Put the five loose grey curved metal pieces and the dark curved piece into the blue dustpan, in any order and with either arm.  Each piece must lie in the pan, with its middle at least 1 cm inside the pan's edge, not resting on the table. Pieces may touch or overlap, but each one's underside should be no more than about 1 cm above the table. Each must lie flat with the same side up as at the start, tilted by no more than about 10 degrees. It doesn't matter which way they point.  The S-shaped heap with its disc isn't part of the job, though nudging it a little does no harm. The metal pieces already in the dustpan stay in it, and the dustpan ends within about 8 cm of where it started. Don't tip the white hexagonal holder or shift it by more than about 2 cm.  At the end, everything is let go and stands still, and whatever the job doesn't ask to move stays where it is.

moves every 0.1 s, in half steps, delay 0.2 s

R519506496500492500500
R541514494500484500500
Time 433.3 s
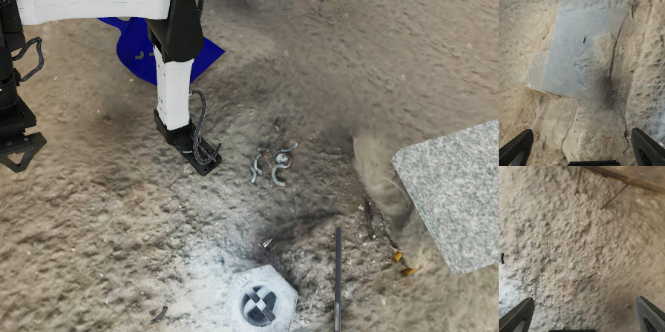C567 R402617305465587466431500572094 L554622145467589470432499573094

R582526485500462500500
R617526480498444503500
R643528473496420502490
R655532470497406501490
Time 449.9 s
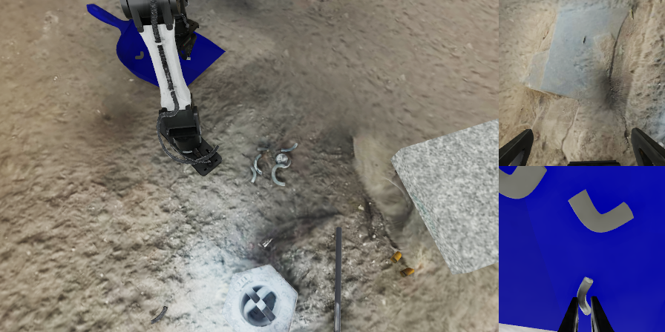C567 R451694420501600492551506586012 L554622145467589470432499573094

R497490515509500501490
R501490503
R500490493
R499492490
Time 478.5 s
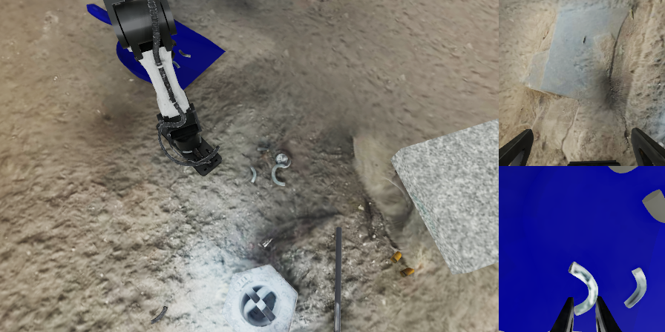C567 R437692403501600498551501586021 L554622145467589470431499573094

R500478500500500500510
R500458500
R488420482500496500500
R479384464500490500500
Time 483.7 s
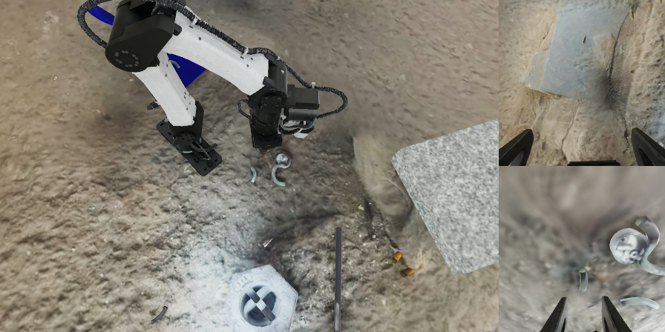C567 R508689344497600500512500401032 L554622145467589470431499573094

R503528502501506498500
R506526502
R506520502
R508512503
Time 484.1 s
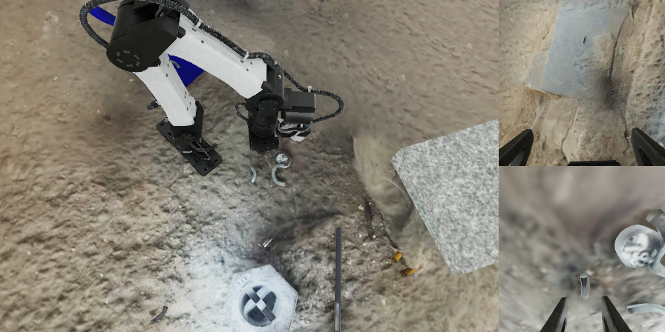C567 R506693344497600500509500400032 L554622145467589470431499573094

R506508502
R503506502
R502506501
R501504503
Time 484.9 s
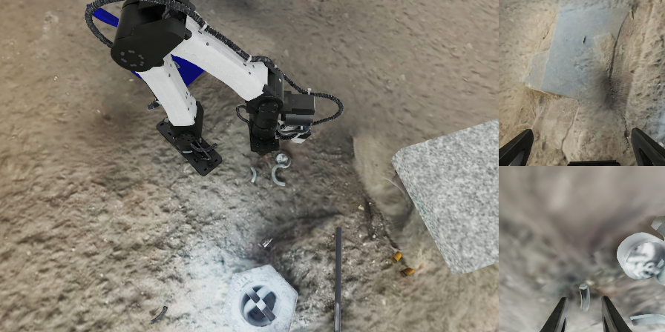C567 R507695344499600500508500400022 L554622145467589470431499573094

R497502501502500501493
R497502501502500501493
R497502501502500501493
R497478501
R497456501
R492430468500508500493
R490404436500516500493
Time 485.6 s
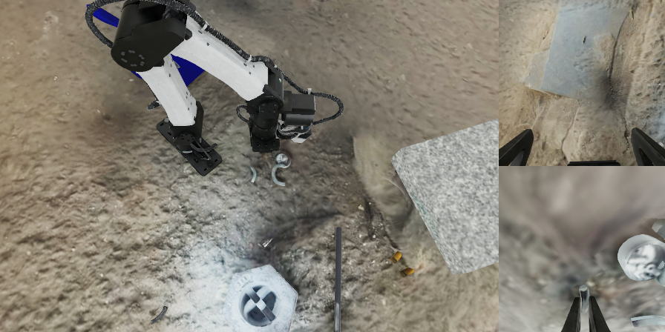C567 R507695344498600500508500400008 L554622145467589470431499573094

R472418387499532497493
R448446362499542502493
R414470360501548506493
R404474368501550506493
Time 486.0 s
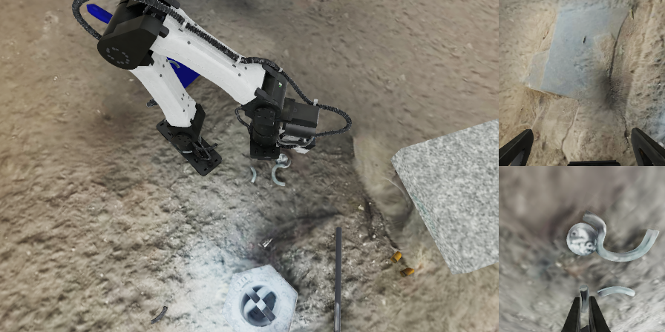C567 R507686332500600501491501400008 L554622145467589470431499573094

R389472382499554502493
R380470392497558501493
R365468414497564501493
R356466427497568501493
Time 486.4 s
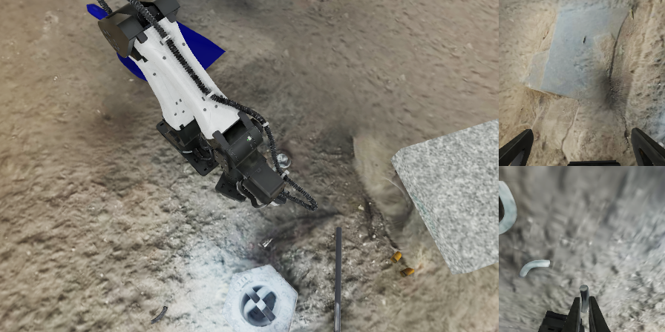C567 R490685310498600503454502411008 L554622145467589470431499573094

R348464453497574501493
R341462470496578502493
R340464498496582502493
R341462518496584502493
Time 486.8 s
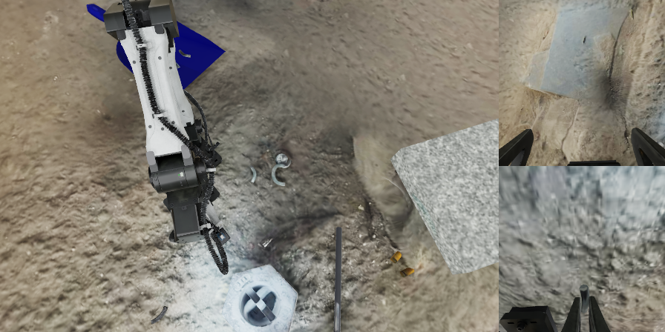C567 R466684299500600504418502442008 L554622145467589470431499573094

R346462546498586503493
R352460562498588503493
R364460587498590503493
R374460601498592506493
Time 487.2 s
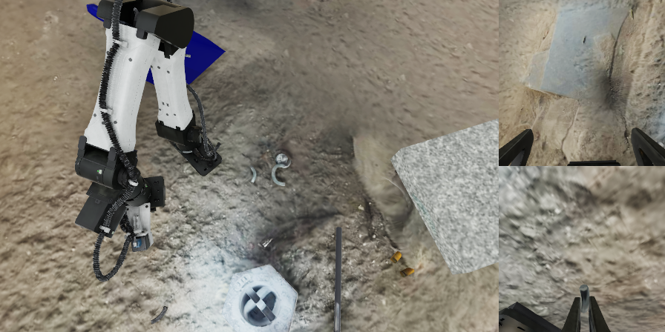C567 R440683302502600504400503493008 L554622145467589470431499573094

R394462622499592504493
R410462634499592504493
R432462647501592506493
R451462655501590506493
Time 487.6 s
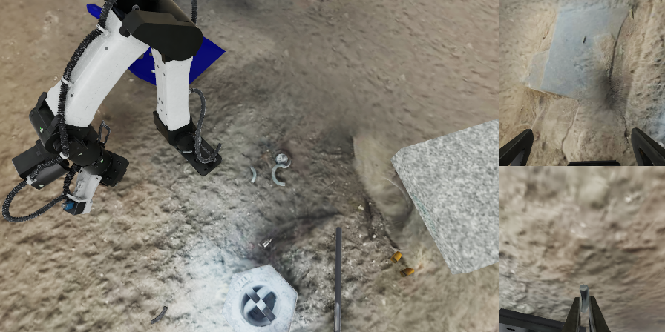C567 R419681320504600502412503548008 L554622145467589470431499573094

R478464659502588504493
R494466663504588505493
R523468660504584505493
R541470658505580503493
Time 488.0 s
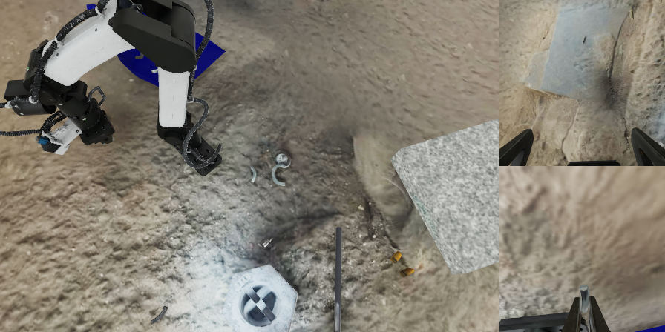C567 R411680345504600499452503588008 L554622145467589470431499573094

R568470650505574503493
R584470641505568503493
R600470630504562501493
R610470623504556501493
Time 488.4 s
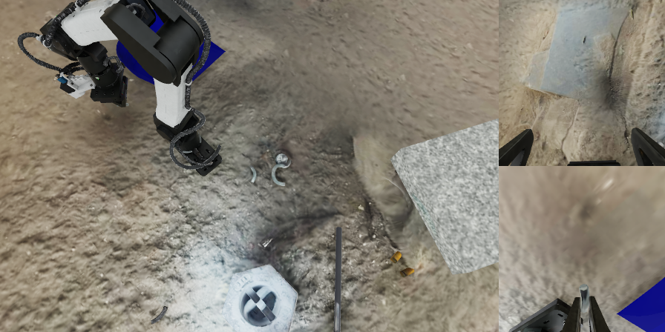C567 R419680371503600497503503600008 L554622145467589470431499573094

R613476619504550501493
R614486618503544499493
R591522595502528497493
R565552580506514499493
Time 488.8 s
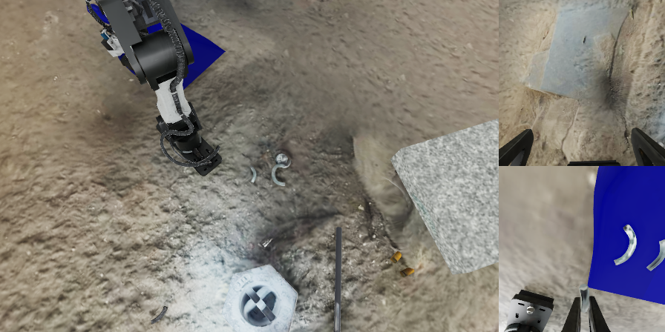C567 R437679391501600497542503591008 L554622145467589470431499573094

R532560553510500499493
R515560534510496499493
R509542523510494499493
R506526523510496499493
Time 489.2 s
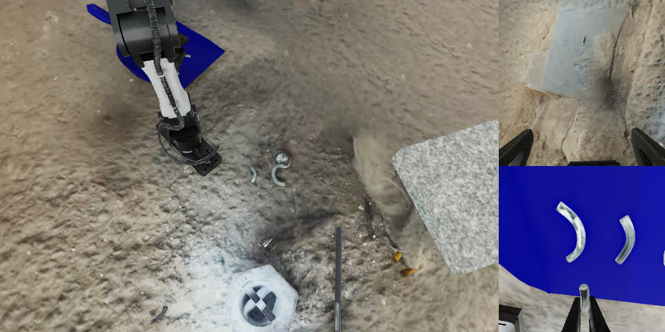C567 R446688400501600494553505584008 L554622145467589470431499573094

R505510521510496499493
R508500517508496498493
R508496513506498499493
R509496508
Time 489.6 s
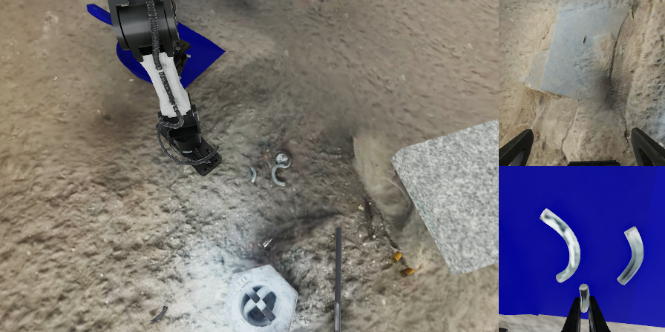C567 R446693402500600496552503585008 L554622145467589470431499573094

R510496507
R509496504
R509496504
R505496503
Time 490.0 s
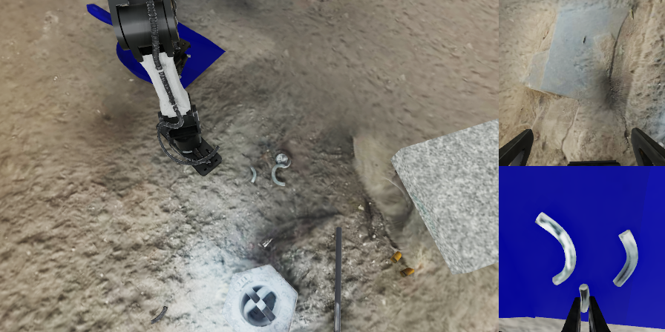C567 R446693402500600497552502585008 L554622145467589470431499573094

R505496503
R503496502
R501496503
R501496503
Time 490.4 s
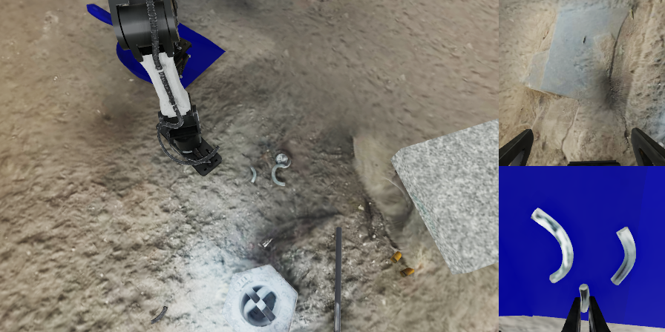C567 R447693403500600497552502586008 L554622145467589470431499573094

R499496502
R499496502
R499496502
R499496502
R499496502
R499496502
R499496502
R499496502500500500514
R499494502502500501512
R499472502502500501509
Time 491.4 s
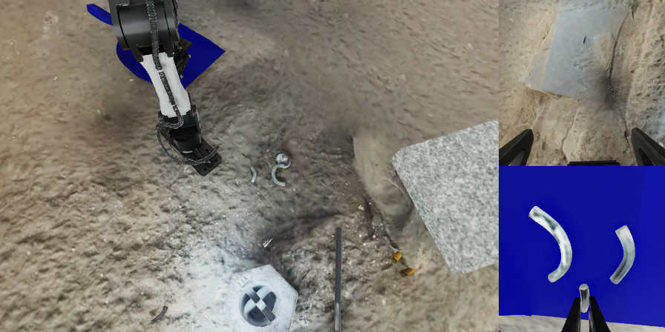C567 R447693403501600498551502586009 L554622145467589470431499573094

R499450502
R482418481500496500500
R465398455497490498500
R434424405492480497500
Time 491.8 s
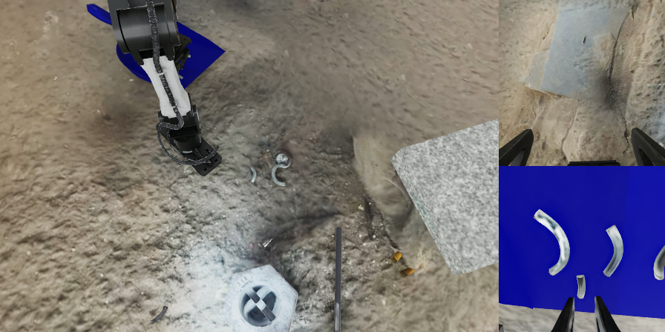C567 R447688404500600501551499586019 L554622145467589470431499573094

R410458369488472497500
R401494346484468494500
R407514341482468490500
R417518340485466490506
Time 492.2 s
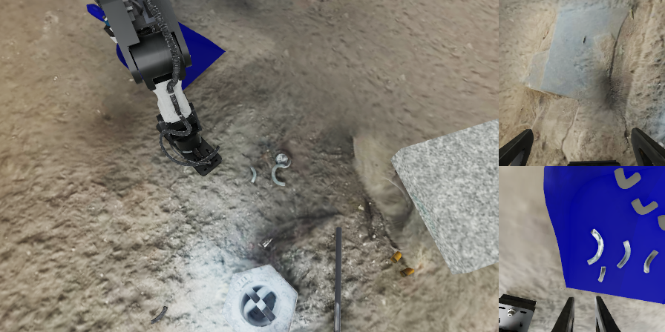C567 R433674394498600506536495593019 L554622145467589470431499573094

R422516347490466491506
R443514341493464493506
R461514336496462492500
R489514334496458492505
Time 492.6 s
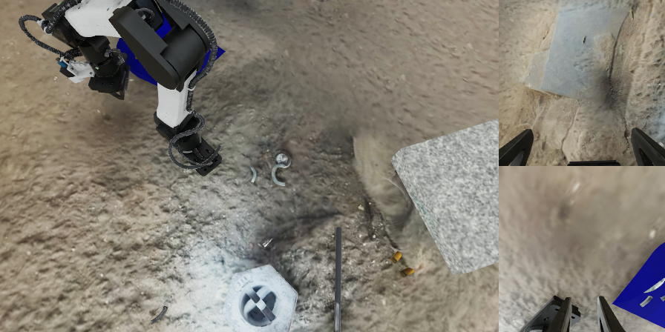C567 R416675369499600502506498600025 L554622145467589470431499573094

R509516333498456492500
R539518338499454490505
R556520342501452491500
R583522356501450491505
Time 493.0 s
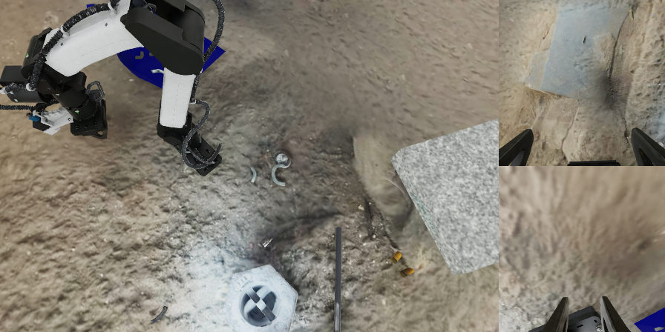C567 R410675341498600501472499596031 L554622145467589470431499573094

R598522366503450492500
R617524383503450492500
R628524396502450494500
R644526419503450495500
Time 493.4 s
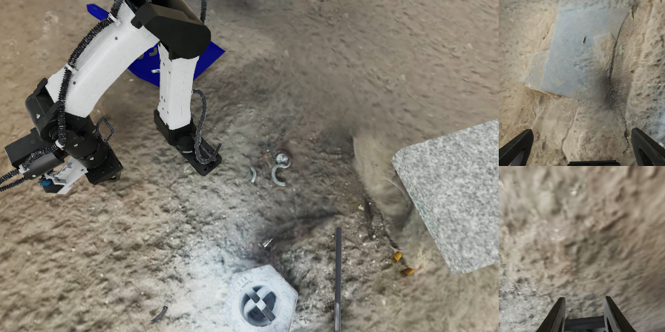C567 R422676315500600500438499579036 L554622145467589470431499573094

R651526433502450497500
R659524457501452498500
R661524476501456498500
R663524506501458498500
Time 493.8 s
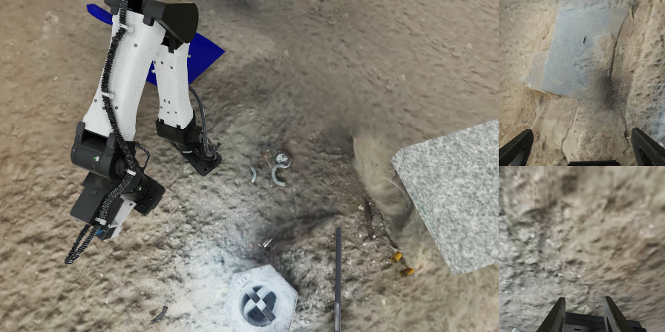C567 R446678301500600501413499550036 L554622145467589470431499573094

R662524525501462498500
R655524553504466498500
R648520571504468498500
R632520594504474498500
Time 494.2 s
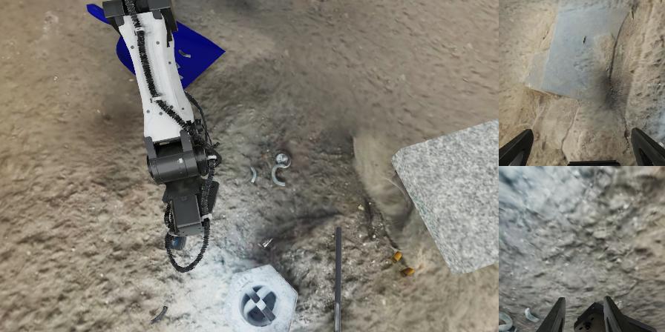C567 R473679301499600501402499517036 L554622145467589470431499573094

R620520612503478499500
R589534611504488501500
R564548601504496501500
R531560562503508502500
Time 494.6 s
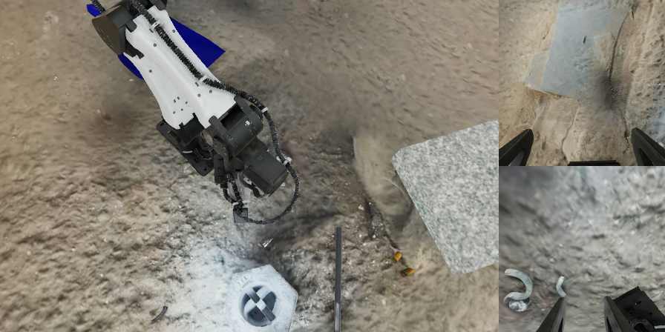C567 R496679316500600500400500491036 L554622145467589470431499573094

R515564532503512502500
R507548507503512502500
R506532502503508499500
R506520502503506499500
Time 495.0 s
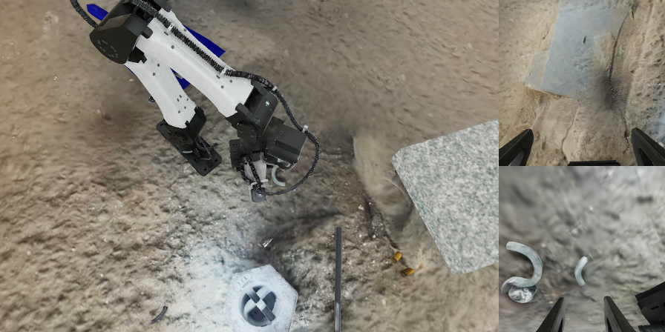C567 R501686326499600501401499488036 L554622145467589470431499573094

R501518506
R497518508
R496518507503504502500
R496516507
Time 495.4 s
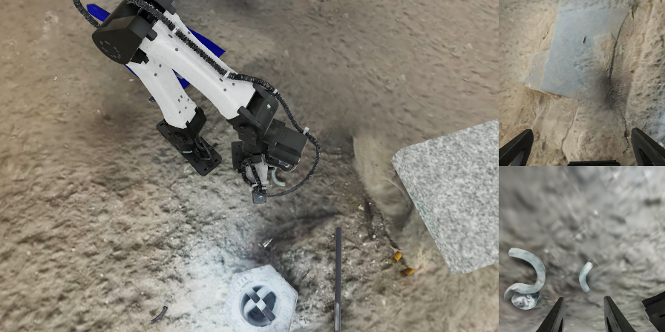C567 R502687325501600500401501490036 L554622145467589470431499573094

R497512505
R501506503
hold
hold
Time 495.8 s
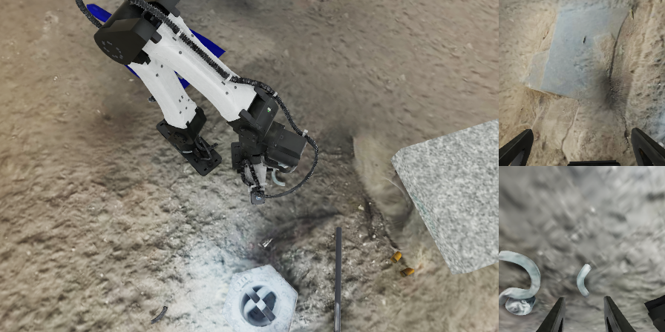C567 R502689326500600501400500492036 L554622145467589470431499573094

hold
hold
R498510499501510503500
R498520496501522503500
R499528494502522501500
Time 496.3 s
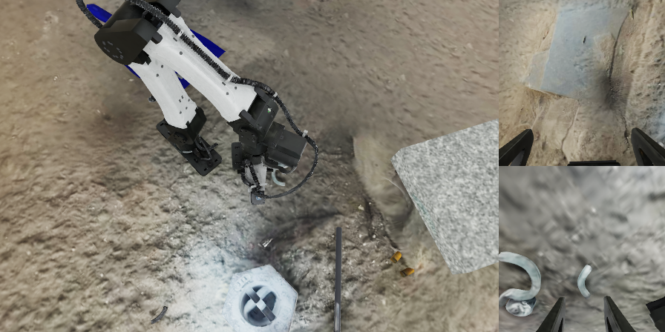C567 R502689326500600501400500492036 L554622145467589470431499573094

R502530494500520500500
R504522493498512496500
R507516493498508496500
R507508493498504496500
